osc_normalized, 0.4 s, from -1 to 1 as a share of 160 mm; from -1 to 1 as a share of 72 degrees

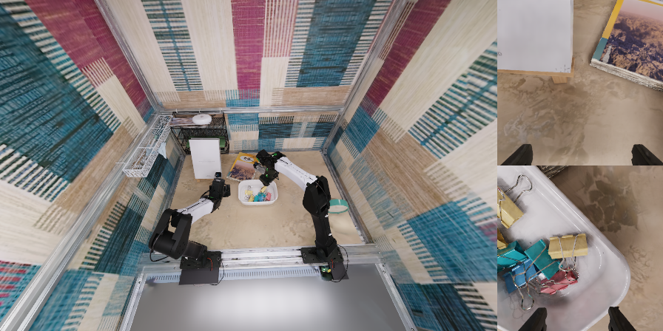R 381 -65 124, 13 3 -99, 69 -72 7, 45. L 376 219 90, 76 1 -65, 1 -100 0, 73. Camera -111 51 901, 63 -1 -78, -4 -100 -2

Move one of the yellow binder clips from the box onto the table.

[0.007, 0.008, -0.256, 0.003, 0.015, -0.018, -0.03, 0.000, 0.000, 0.002, 0.000, 0.000, 0.000, -0.63]
